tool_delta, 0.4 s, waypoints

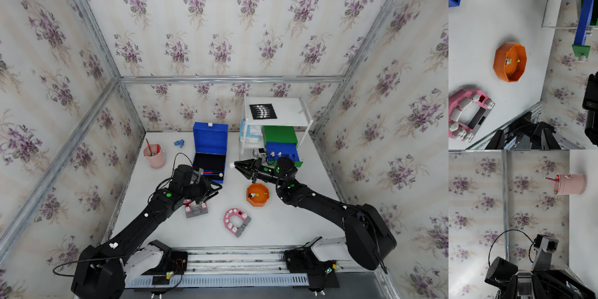R 62 610 420, -93 2 36, 1 100 -2, 13. L -19 696 354, 79 51 34, 47 -86 20, 33. Camera 882, 1 77 63, 100 -1 0

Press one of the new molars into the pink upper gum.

R500499500500500500495 L532579471443496499503
